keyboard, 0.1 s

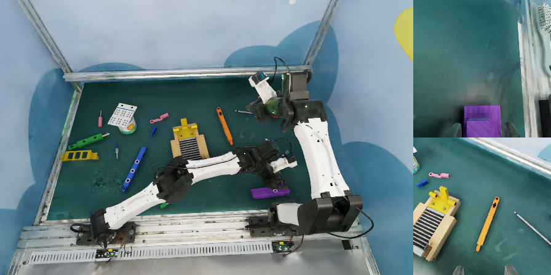R 159 638 533, -47 64 61, 79 0 61, 33. L 296 903 362, 74 63 -23, 11 -45 -88, 35. Camera 946, 0 84 54, 100 0 0

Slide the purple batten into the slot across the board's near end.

R> x1 L> x8
